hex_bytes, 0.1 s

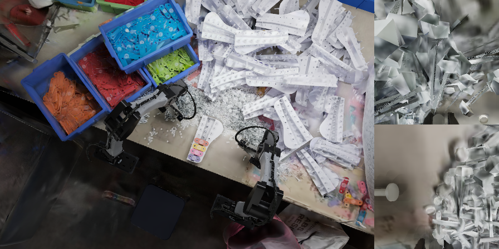R 338 1390 89, 7 100 -5, 61 0 80, 18. L -106 1394 363, -14 98 15, -74 0 -67, 15. Camera 1408, 0 98 18, 100 0 0

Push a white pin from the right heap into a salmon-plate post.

800800800800800800F4A80080080080880A7FEF3E
